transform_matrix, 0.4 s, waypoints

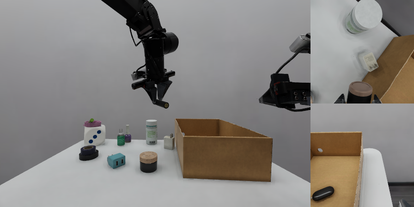R 242 -290 189, 97 1 -24, 0 -100 -4, 83. L 415 -13 194, 49 -4 -87, 54 -77 34, 21. Camera -37 -12 194, 100 1 -3, 1 -100 -1
right matrix: 0.244 0.002 0.970 0.242 -0.042 -0.999 0.012 -0.290 0.969 -0.044 -0.244 0.189; gripper: 0.083
left matrix: 0.686 0.539 0.489 0.415 0.636 -0.771 -0.041 -0.013 0.355 0.339 -0.871 0.194; gripper: 0.021

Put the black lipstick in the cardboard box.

right matrix: 0.244 0.002 0.970 0.242 -0.043 -0.999 0.012 -0.290 0.969 -0.044 -0.244 0.190
left matrix: 0.929 0.160 0.335 0.358 0.268 -0.913 -0.308 -0.159 0.256 0.376 -0.891 0.173; gripper: 0.000
